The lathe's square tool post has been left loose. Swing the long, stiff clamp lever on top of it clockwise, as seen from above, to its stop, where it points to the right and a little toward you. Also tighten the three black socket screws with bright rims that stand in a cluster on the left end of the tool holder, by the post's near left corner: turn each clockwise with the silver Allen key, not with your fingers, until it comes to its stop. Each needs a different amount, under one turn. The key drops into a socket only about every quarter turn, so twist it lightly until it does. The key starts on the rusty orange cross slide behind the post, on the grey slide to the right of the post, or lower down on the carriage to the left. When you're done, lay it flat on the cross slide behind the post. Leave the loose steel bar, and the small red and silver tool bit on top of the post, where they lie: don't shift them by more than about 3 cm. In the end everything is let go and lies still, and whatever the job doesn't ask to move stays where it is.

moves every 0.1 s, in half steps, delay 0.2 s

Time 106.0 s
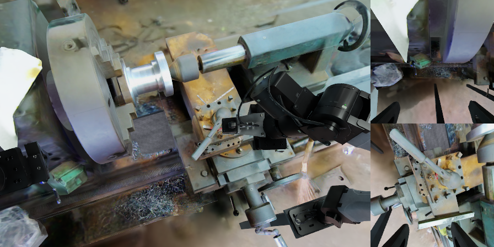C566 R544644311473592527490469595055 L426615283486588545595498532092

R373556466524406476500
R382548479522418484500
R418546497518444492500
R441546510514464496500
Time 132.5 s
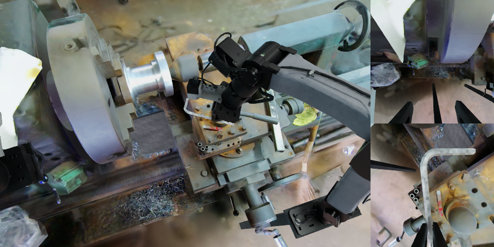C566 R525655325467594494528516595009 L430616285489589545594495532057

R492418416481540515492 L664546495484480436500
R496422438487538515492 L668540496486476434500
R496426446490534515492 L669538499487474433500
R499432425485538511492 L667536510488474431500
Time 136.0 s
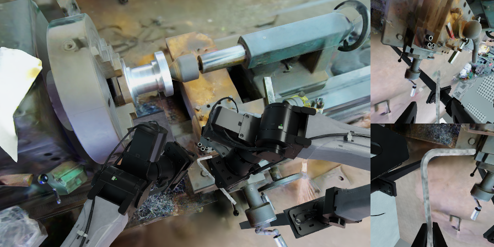C566 R526649280471593476581537545009 L509652294558575532551436557047

L521506513506498490500
L525512517507500492500
L528518519505500494500
L531520522
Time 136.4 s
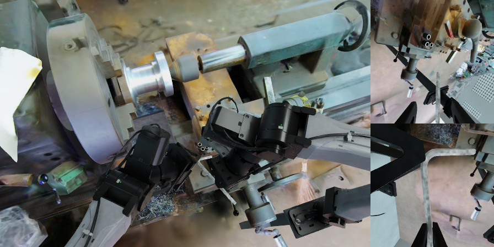C566 R526649280471593476581537545009 L512654294561572534548433556047

L530520524
L518510521
L507502517504496498500
L499496513506496500500
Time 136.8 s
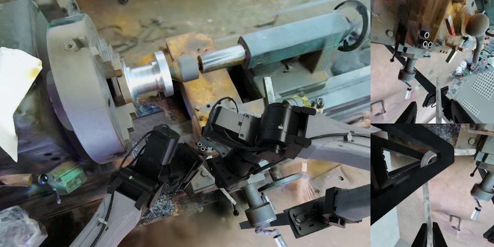C566 R526649280471593476581537545009 L517659296563571532548432556047

L498496511
L498498509
L496500507
L496500507
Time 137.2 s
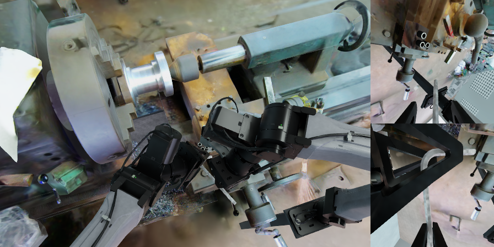C566 R526649280471593476581537545009 L517658297563570534547431555047

L496500505
L496500505
L497500503
hold
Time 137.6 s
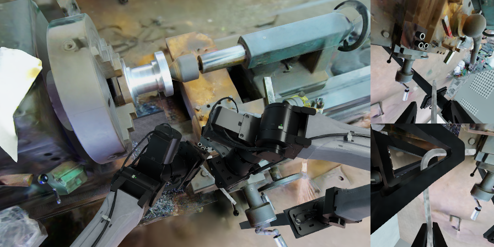C566 R526649280471593476581537545009 L517658297563569534546431555047

hold
L499500502500498500460
L500500500500500500460
L500500500500500500474
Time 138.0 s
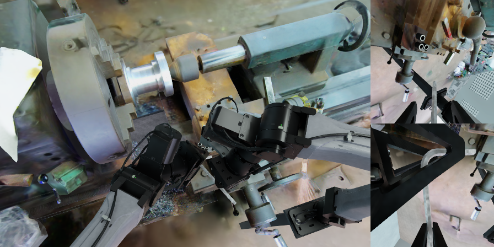C566 R526649280471593476581537545009 L517658298563570535546431555036

L500500500500500500493
L500500500500500500494
L500500500500500500494
hold
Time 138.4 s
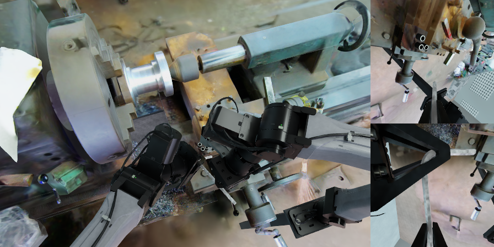C566 R526649280471593476581537545009 L517658298562570535546431555007

hold
hold
hold
R500500500500500500522
R500500500500500500522
R500500500500500500517
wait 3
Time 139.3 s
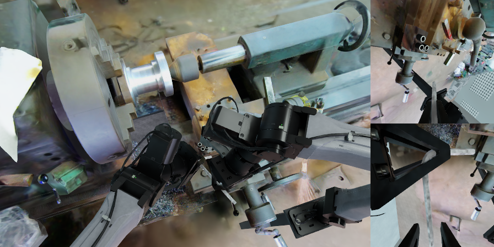C566 R526648280471593476581537545029 L517658298562570535546431555007

R509480505
R516456512
R540434530502498504500
R568426541503496505500
R600474550507490514500 L506500511492498515494
R614518552509482524500 L511502523485494529494
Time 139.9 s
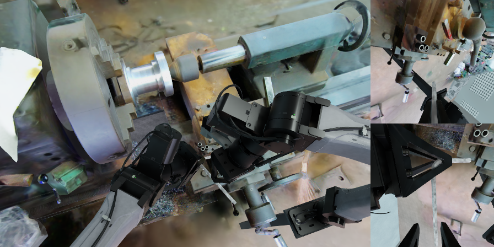C566 R526640284465591479579541546029 L517658298562570535546431555007

R612560548510476528500 L517500539476490546494
R591572548512472532500 L511498542473486556494
R563566550515468537500 L498506536467482562494
R553558549518466540500 L486516522465482565494
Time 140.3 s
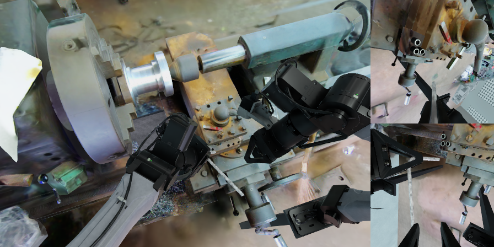C566 R548641296454587484573548549029 L523657305551580531555442560007

R548552545518466540500 L475522510463482563494
R549550541518466540500 L469522499466482560494
R542544531515470537500 L465518491468484555494
R534542522511472533500 L464514487471486549494
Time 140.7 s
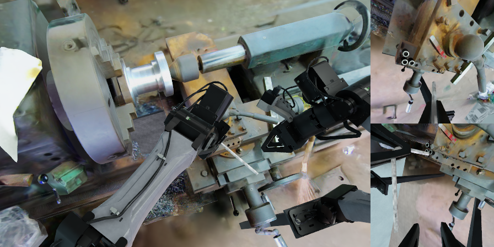C566 R560649306441580487561554558029 L527658314528593524563464569007

R513534506506476524500 L462516480481482537494
R501524493500480516500 L461520471488476529494
R492518485495486512500 L462524467496470523494
R490518484491492508500 L470526471501466520494
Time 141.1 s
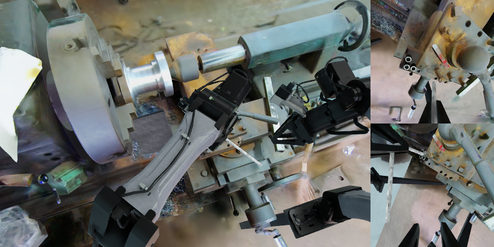C566 R565652311434574489549554569029 L527659315513597519562476575007

R493518483486496507500 L473520479507462517494
R495520485485498505500 L483502493516462512494
R495518488486498504500 L486490501522462508494
R496510489490500502500 L485486502523464507494
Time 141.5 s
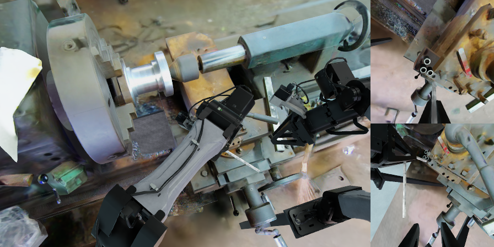C566 R564653310432572486545555570029 L525668311502598518552484584007

R498504493 L483480504522468506494
R500500497 L482476503519472506494
L480470504514478505494
L480470501512486505494
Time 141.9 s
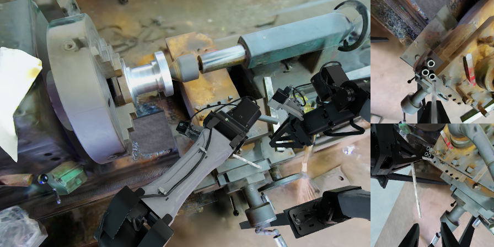C566 R564655309432571483544558568029 L526670310497597524542479589007

L480470498509490505494
L480470498507494504494
L481470497506496505494
L480470496506496505494
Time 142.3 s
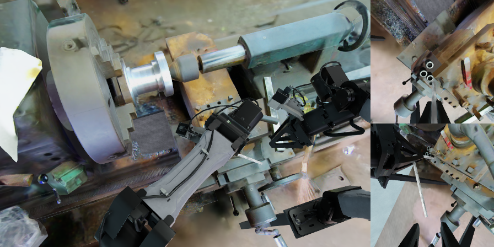C566 R564655309432571483544559568029 L526671311495596527536476590007

L484472497505498504494
L486482495
L487494494
L490504494496500505494
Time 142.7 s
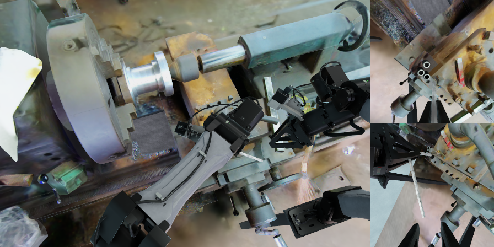C566 R564655309432571483544559568029 L525666312495595531535472590007

L492508493
L497506495
L497506497
L498506499
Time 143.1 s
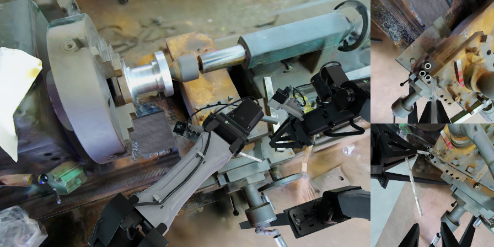C566 R564655309432571483544559568029 L524666311494595531535473590007

L500504500
L500504500
L500504500
L502504501
L500504500
L500504500
L502504501
L503504500
L503504500
L496504499
L487504497
L490506496
hold
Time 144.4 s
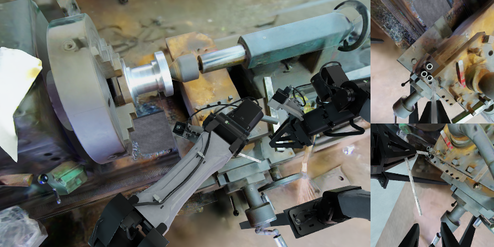C566 R564655309432571483545559568029 L523666311493595530535474590007

L503492505504500495494
L505490507505500494494
L505492507505502494494
L505490507505502494494
L508486509505502494494
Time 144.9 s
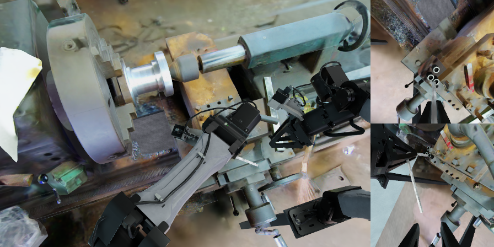C566 R564655309432571483545559568029 L522669309491596527536478591007

L508486509505502494494
L508486509505502494494
L508486509505502494494
L506486508505500494494
L505488504504500495494
L502492501
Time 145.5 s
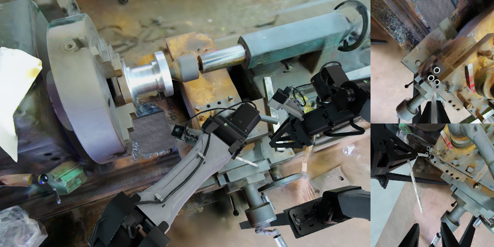C566 R564655309431571484545559568029 L522669310492596528536476590007

hold
L498504499
L498504499
L500504497
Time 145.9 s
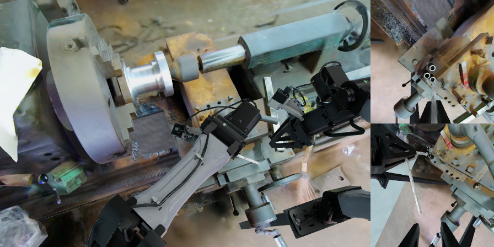C566 R564655309431571484545559568029 L523667310493595530535474590007

L500504497
L501504498
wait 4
L500502500
L499502502
L499506502
L499508502
L497512500
L497514500
L499514502
L500510503
L499510504
L499512502
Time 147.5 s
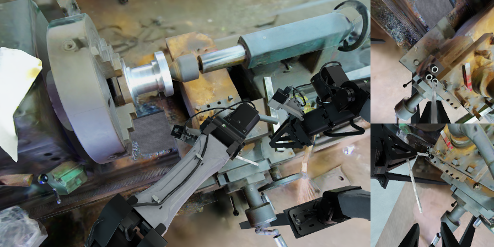C566 R564655309431571484545559568029 L522668310493595530535474590007

L499510502
L497510500
L499508502
L499506502
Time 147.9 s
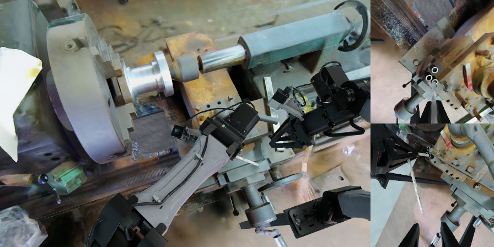C566 R564655309431571484545559568029 L522669310493595530535474590007

L499506502
L499506502
L499506502
L499506502
L499506502
L499506502
L499506502
L499506502
L499506502
L497510500497500503494
L496514502495500503494
L496518502495500503494
L495522503493500505494
L496522499492508506494
L497524495491516508494
L497524492492526509494
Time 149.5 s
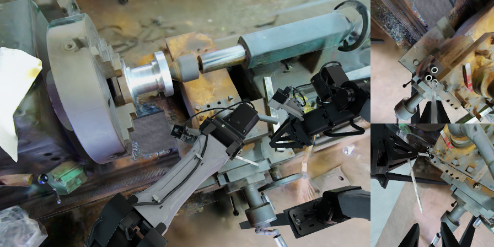C566 R564655309432571484545559568029 L522669310494595529536475590007

L495526490492532512494
L495526485492540512494
L493526481492544512494
L490526478491554513494
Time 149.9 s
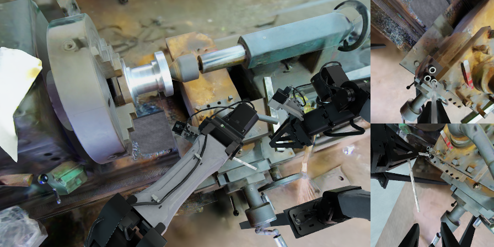C566 R564655309432571484545559568029 L522669310495595530547476585007

L490524478491562513494
L489522477490568515494
L487522475488570516494
L489522477486572517494
